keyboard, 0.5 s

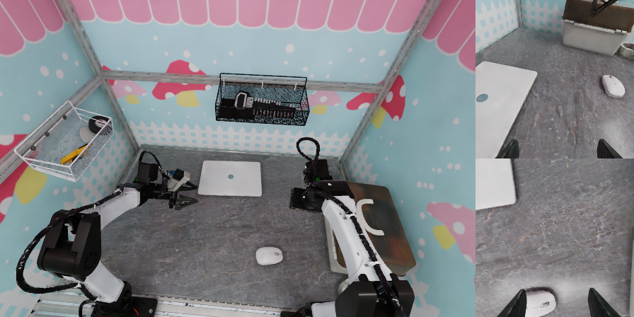R 228 672 393, -6 92 40, 98 12 -13, 55. L -156 697 444, 94 32 12, 16 -10 -98, 64. Camera 874, 1 74 67, 100 -1 0

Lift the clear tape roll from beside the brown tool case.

R> d33 r42 s61 i2 e14 j1 x1 L> d14 r51 s49 i7 e7 l11
